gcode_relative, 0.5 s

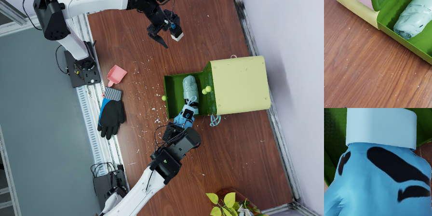R 329 -85 135, 33 35 -87, 79 -62 5, 50. L 380 259 171, 40 -53 -74, -86 -51 -10, 64. Camera 269 -38 915, 1 6 -100, 97 -25 -1

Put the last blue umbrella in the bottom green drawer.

T1 G91 G1 X36.5 Y104.9 Z-25.2 A3.6 B-0.1 C20.9 S8.6
T2 G91 G1 X-0.4 Y6.9 Z2.4 A-0.4 B0.0 C1.6 S63.7
